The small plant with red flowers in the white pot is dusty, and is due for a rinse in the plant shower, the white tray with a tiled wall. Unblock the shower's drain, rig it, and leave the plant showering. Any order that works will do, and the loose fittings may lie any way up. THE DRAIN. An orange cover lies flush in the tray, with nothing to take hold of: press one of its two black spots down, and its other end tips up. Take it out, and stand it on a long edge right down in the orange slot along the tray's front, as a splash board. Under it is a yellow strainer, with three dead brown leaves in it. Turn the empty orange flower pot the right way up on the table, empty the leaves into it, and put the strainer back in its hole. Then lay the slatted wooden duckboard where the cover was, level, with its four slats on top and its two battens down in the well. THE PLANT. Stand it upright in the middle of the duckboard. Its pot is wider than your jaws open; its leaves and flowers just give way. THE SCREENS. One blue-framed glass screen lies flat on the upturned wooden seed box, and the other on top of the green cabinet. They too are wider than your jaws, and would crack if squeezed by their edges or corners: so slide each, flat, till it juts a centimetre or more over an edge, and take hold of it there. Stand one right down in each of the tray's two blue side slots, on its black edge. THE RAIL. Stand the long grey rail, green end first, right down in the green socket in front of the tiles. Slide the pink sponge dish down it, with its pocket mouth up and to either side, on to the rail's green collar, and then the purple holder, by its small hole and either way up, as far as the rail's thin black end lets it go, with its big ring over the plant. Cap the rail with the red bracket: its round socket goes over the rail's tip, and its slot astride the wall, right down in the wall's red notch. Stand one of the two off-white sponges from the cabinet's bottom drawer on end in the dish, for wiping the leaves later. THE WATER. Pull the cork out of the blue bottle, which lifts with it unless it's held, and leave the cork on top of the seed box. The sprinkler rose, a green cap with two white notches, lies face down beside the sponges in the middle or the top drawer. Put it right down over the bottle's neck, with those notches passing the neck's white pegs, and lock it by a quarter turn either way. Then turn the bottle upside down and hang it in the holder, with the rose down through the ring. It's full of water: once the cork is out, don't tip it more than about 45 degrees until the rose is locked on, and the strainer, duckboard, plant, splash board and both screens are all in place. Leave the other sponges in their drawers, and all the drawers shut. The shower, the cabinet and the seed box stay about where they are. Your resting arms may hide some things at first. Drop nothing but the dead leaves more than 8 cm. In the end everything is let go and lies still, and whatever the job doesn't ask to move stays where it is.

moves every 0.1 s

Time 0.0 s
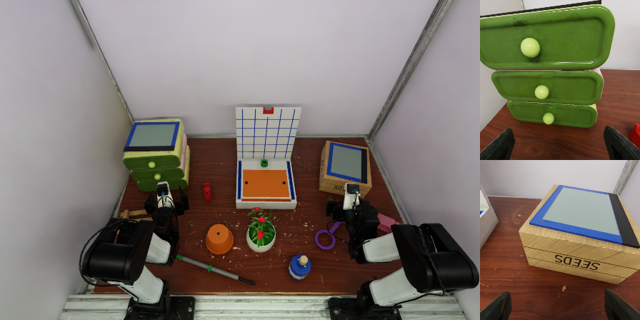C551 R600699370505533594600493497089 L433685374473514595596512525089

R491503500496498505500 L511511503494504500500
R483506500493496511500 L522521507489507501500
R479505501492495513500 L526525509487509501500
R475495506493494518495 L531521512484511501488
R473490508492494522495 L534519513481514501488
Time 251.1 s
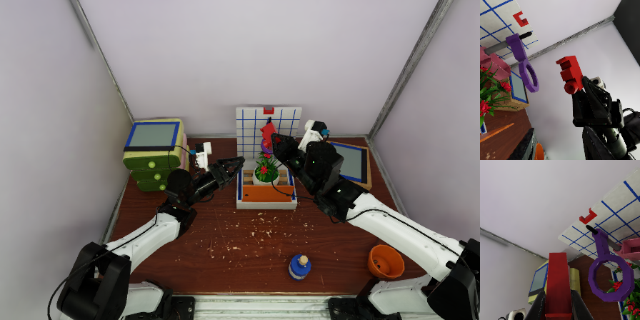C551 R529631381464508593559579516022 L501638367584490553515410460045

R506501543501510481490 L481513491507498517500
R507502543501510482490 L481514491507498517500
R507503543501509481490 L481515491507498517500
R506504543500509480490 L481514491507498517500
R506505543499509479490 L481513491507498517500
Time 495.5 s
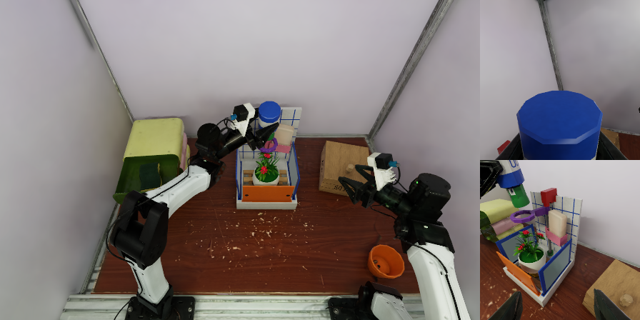C551 R581643360443517580581500558068 L525613386585473544550520416060

L501507497
L501507497500500499490
L500505497
L500503497502500497490
L500503497502499497490
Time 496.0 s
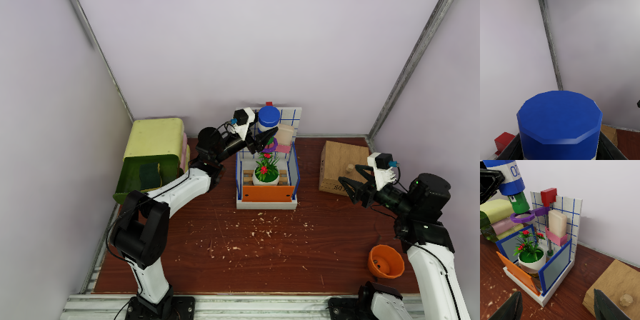C551 R581643360443517580581500558068 L525617385586474545550519415060

L501504498502499497490
L501505499
L501505499
L501505499
L502507499
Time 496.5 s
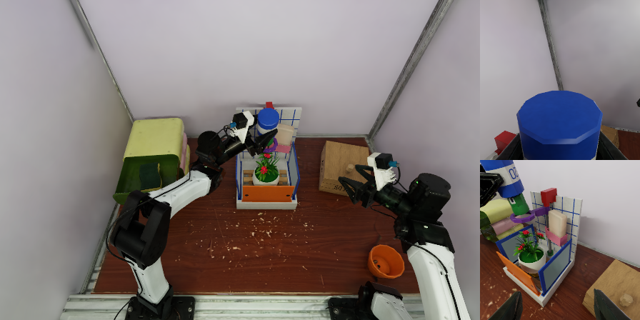C551 R581643360443517580581500558068 L524618384585472545551520416060

L502506498
L502506496
L501505496
L500504495
L500501497498500499490
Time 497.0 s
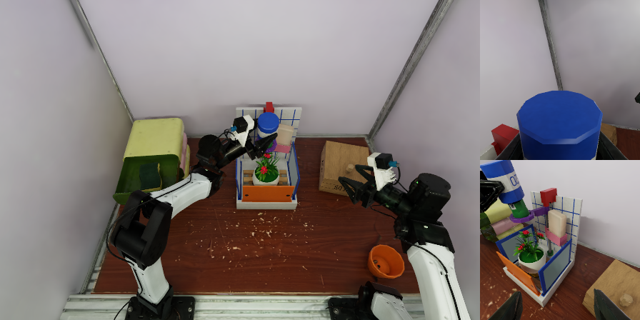C551 R581643360443517580581500558068 L524622384585473545551519416060

L501500499496500499490
L501500501494500499490
L501501504492500500490
L501500503492500500490
L501498504491501500490
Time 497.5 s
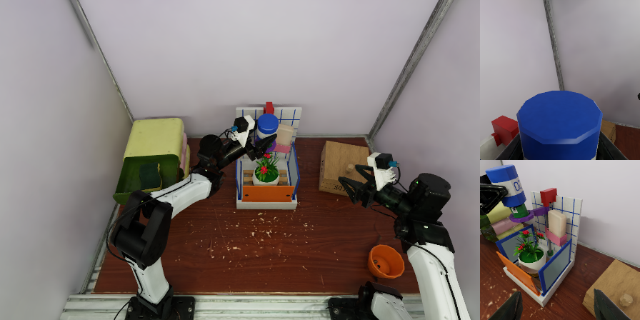C551 R581643360443517580581500558068 L524624386585477548552515416060

L501496504491501499490
L501493505490502499490
L502493505490502499490
L502494504491502499490
L502496503493502498490
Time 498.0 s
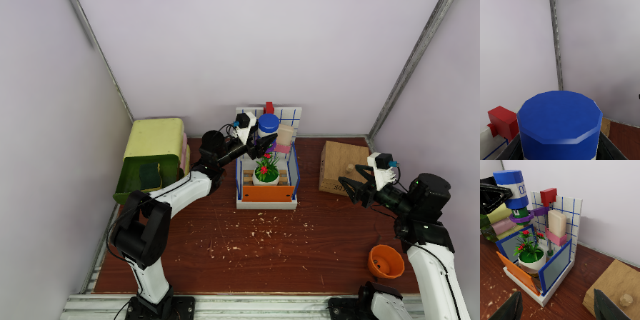C551 R581643360443517580581500558068 L525626388585484550552508415060

L501497503495501498490
L502499503495501498490
L502500504496502499490
L502501504496502499490
L505502504496502499490
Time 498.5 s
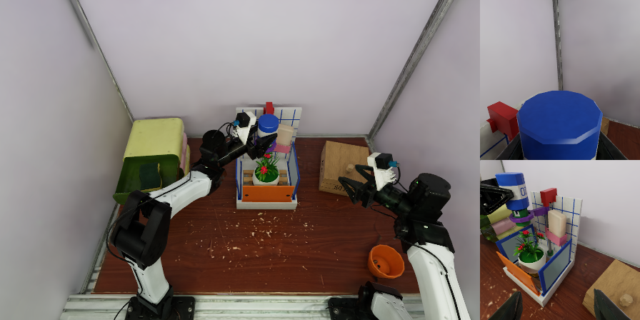C551 R581643360443517580581500558068 L525627389585485551552505415060

L506503505496502498490
L507503505496502498490
L509505504496502499490
L510505504497502499490
L511503503
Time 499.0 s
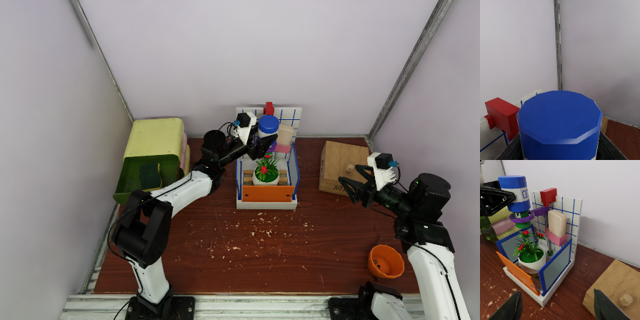C551 R581643360443517580581500558068 L526629389585487551552503414060

L513503503
L513503503
L512503504
L509504504
L507504503
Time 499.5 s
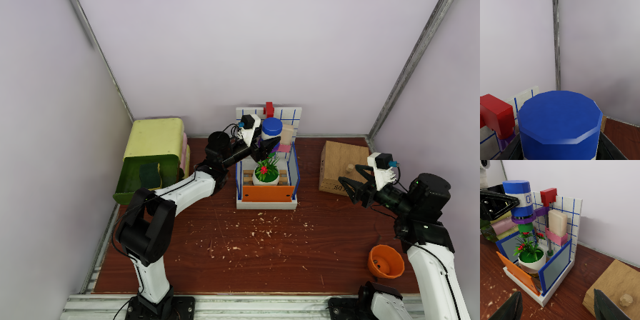C551 R581643360443517580581500558068 L529631389586488550551502414060

L505503503
L503504503
L502507503
L502510504
L501513504
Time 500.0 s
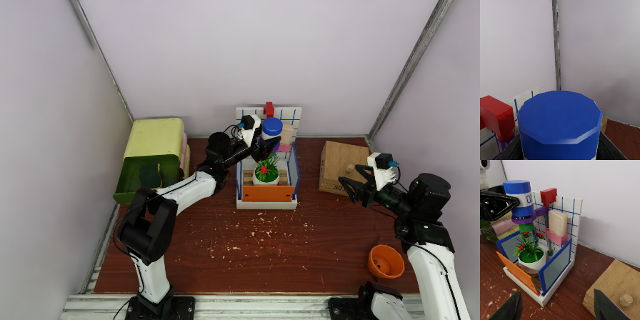C551 R581643360443517580581500558068 L529631389586487550551503414060

L501516503
L501517503
L502514502
L503510502
L503510502
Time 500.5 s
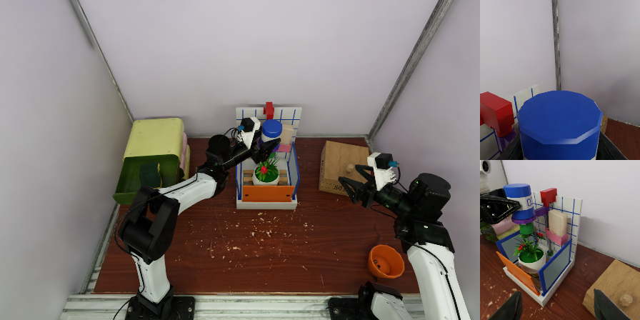C551 R581643360443517580581500558068 L529633389585486550551503414060

L502510503
L502511503
L502510503
L503510502
L502510501
L502510501
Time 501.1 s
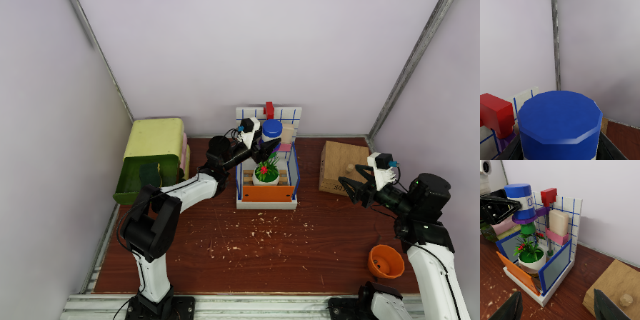C551 R581643360443517580581500558068 L529633389585484549551503414060

L501510502497500501490
L501510501497500501490
L501510501497500502490
L501510502497500502490
L501509502497499502490
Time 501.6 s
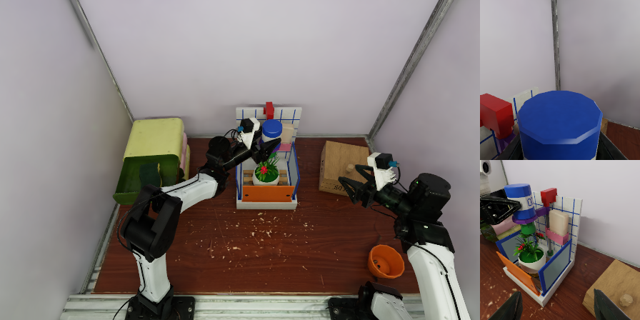C551 R581643360443517580581500558068 L529633389585483549550503414060

L501509502497500502490
L501509502497500502490
L500509502497499502490
L501509501497500502490
L501509502497500502490
L500509502497499502490
L500500500500500500490
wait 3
L500500500500500500529
L500500500500500500529
L500497499501500499519
L499484498505500497500
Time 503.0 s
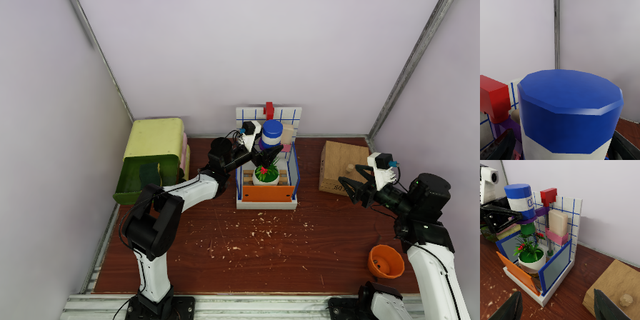C551 R581643360443517580581500558068 L530639390586490550550499414087

L498477497507500496500
L497477497507500496500
L485478488506501496500
L474480480505501497500
L474484480504501498500
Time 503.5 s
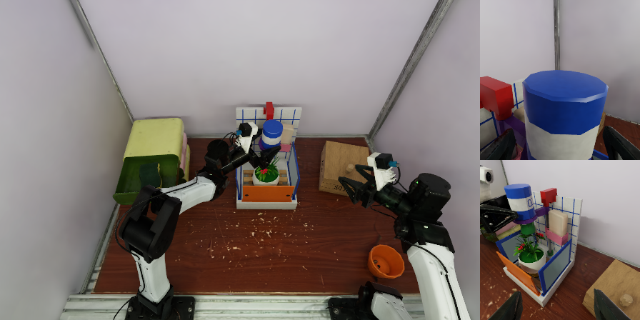C551 R581643360443517580581500558068 L526638388585488550551500414087

L467480479504500498500
L465479478504499499500
L469486479
L466490482500496502500
L464497484497492504500
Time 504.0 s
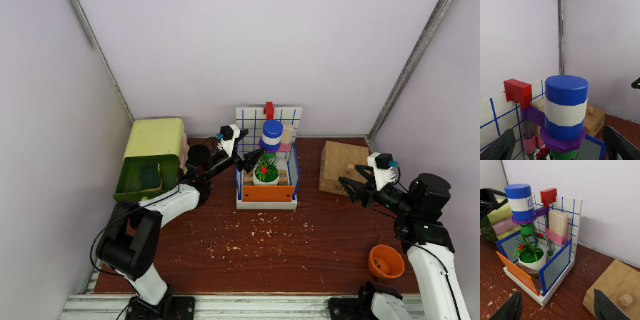C551 R581643360443517580581500558068 L513634383583486554555501416087

L458506484494489507500
L469505489495491506500
L468504490496490507489
L466509488494488507489
L458512484492485508494
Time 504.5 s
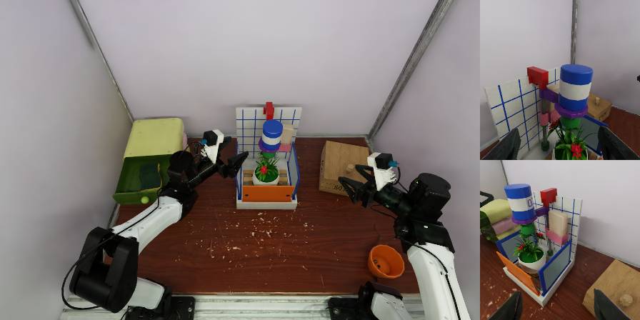C551 R581643360443517580581500558068 L499634378576494565565499424077

L455509482494484508493
L455509482495484508493
L455515482494485508500
L456521482492485507493
L457522481492486507493
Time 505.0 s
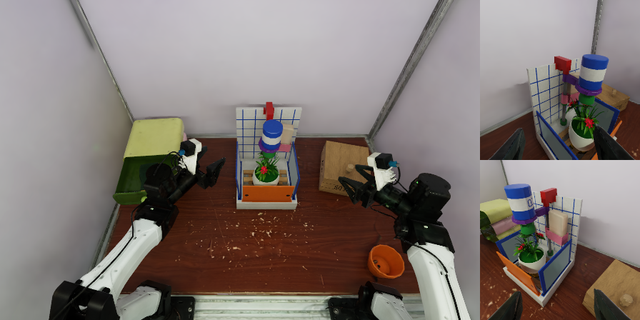C551 R581643360443517580581500558068 L482635371562501578578501438066

L458522481492486506500
L459522480493486506493
L460524479493486506493
L461525479493486505500
L461526480492486505493
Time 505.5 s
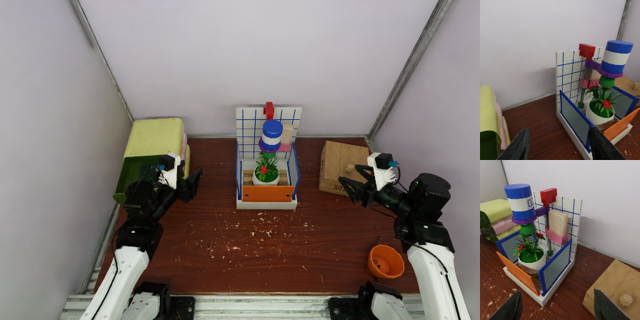C551 R581643360443517580581500558068 L465639363546507589589501454057

L461528480492485504493
L462530480491486504500
L463531479491485504492
L464530479492485504492
L465530479492485503500
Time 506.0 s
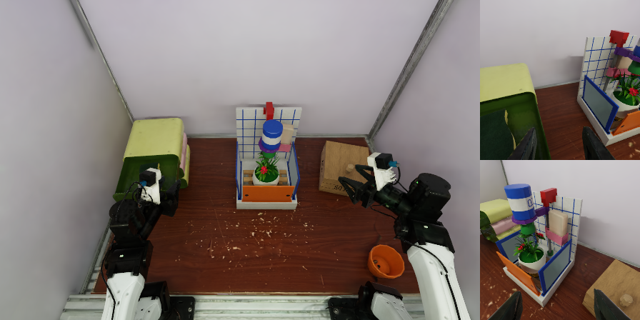C551 R581643360443517580581500558068 L449646356526513596597502474045

L465532479493485503500
L465532479493485503500
L469532481493487502500
L471533483493488502500
L473534484493489501500
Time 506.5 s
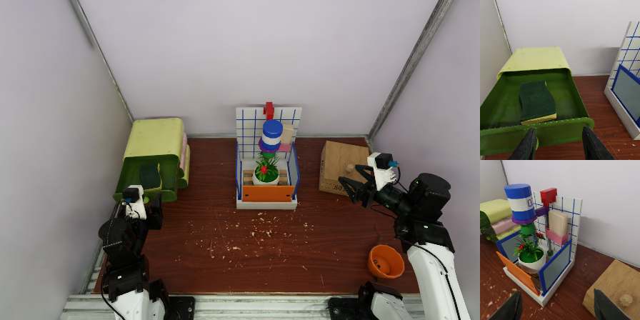C551 R581643360443517580581500558068 L432655350502518598600503498045

L475534485493490501500
L478533496494493501500
L481532506496496502500
L488523516497499501500
L492510521
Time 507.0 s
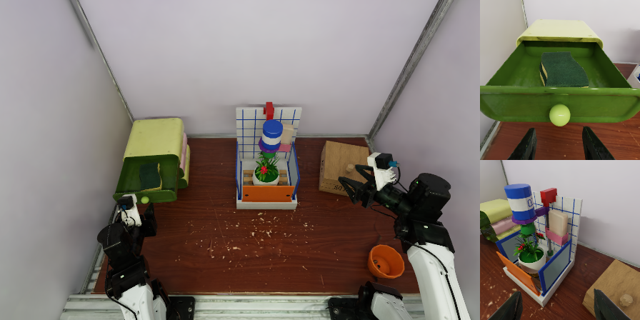C551 R581643360443517580581500558068 L423670351491529595600501509045

L496494523504500504500
L497487524506500505500
L496482531508499505500
L494479538509498504500
L494478543508498503500
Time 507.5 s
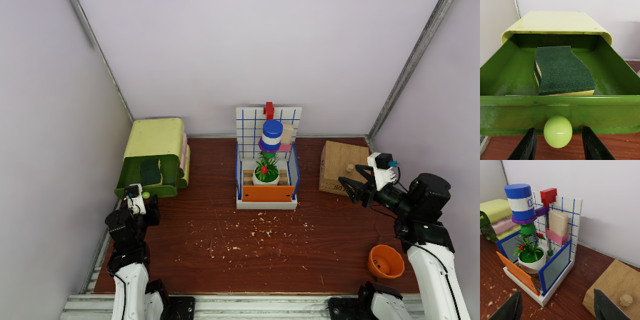C551 R581643360443517580581500558068 L423674362493532595600501507045

L493474546509498503500
L492474546509498503500
L493474546509499503500
L494475544509499503500
L495477539508499502500
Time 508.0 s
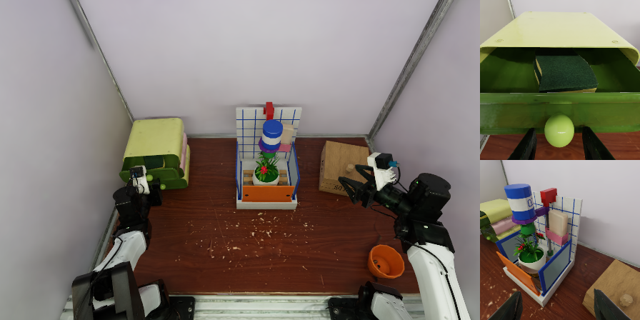C551 R581643360443517580581500558068 L422674379493533594600502507045

L496479532507499502500
L497480527506499501500
L498482523506500501500
L498484520505500501500
L499486514505500501500
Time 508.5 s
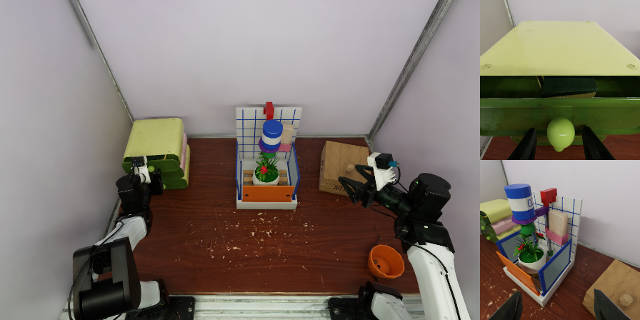C551 R581643360443517580581500558068 L421673387493531595600502507045

L499487512504500501500
L500487512504500501500
L500487514504500501500
L500487513504500501500
L500487512504500501500
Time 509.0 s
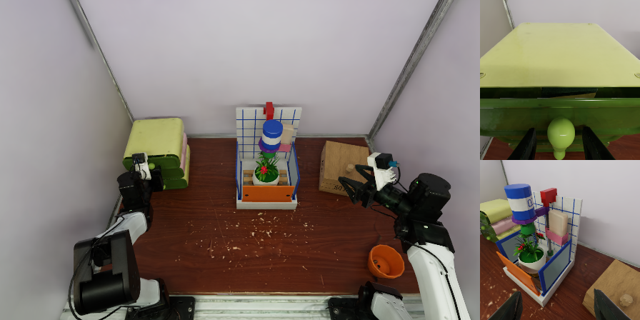C551 R581643360443517580581500558068 L421672390492531595600502507045

L500488511504500501500
L500488511504500501500
L500488509504500501500
L500488507504500501500
L501488506504501501500
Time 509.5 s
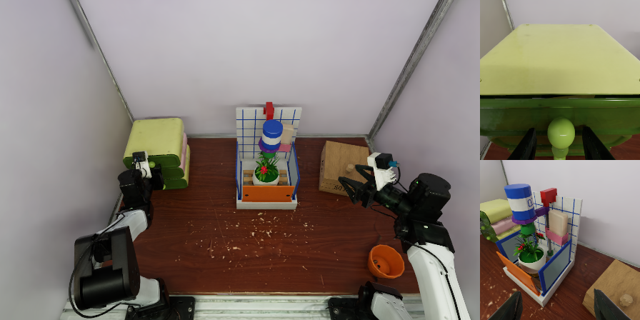C551 R581643360443517580581500558068 L421672392492530595600503507045

L501488505504501501500
L501490505503501500500
L501493503
L501496502
L501496502
L500496501
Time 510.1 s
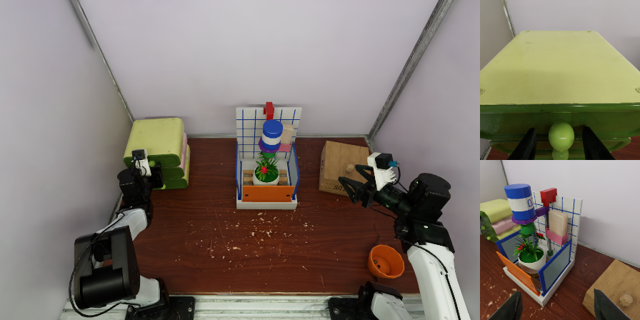C551 R581643360443517580581500558068 L421670393492528596600503507045

L500497501
L500498500
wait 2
L501500491
L501500484
L502501478
L503505478498501500500
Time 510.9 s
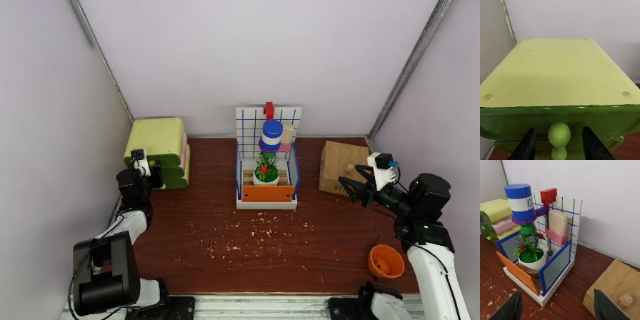C551 R581643360443517580581500558068 L422667391493524597600503507045

L502510479496500500500
L500515481495500500500
L500520479494499499500
L500521479493499499500
L500520479494499499500
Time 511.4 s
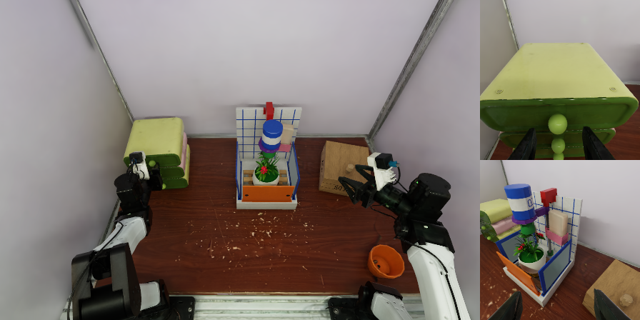C551 R581643360443517580581500558068 L422665387493522597600503507045

L499519480494499499500
L499520481494499499500
L499520484493500499500
L500520487493500499500
L500521488493500499500
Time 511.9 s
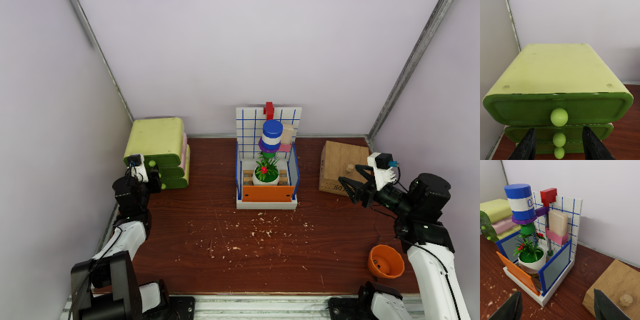C551 R581643360443517580581500558068 L422664385492521597600503507045

L500521489493500499500
L500521489493500499500
L500521489493500499500
L500518491494500499500
L500511495496500500500
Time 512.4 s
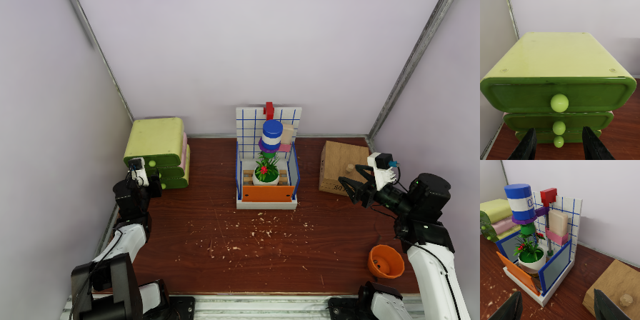C551 R581643360443517580581500558068 L422669382493527596600502507045

L500505498
hold
hold
hold
hold
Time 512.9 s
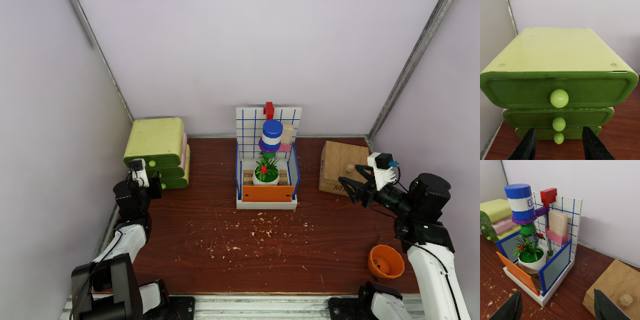C551 R581643360443517580581500558068 L422670382493528596600502507045

hold
hold
hold
hold
hold
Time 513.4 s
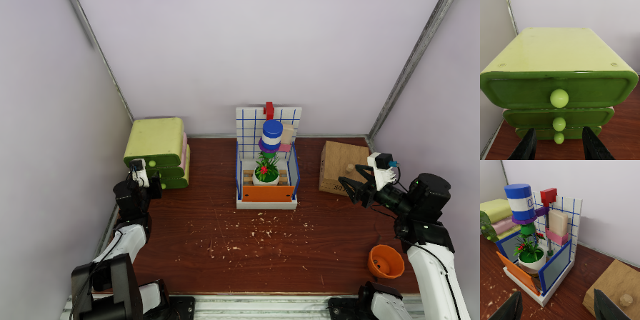C551 R581643360443517580581500558068 L422670382493528596600503507045

hold
hold
hold
hold
hold
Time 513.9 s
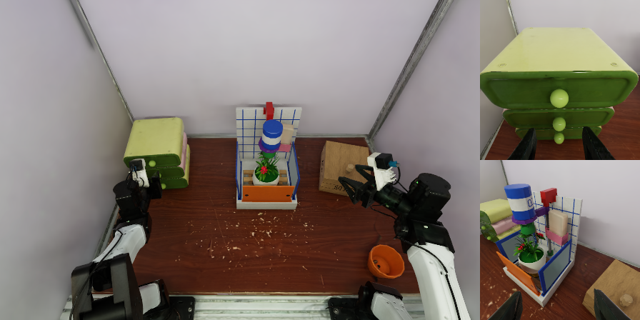C551 R581643360443517580581500558068 L422670382493528596600503507045

done
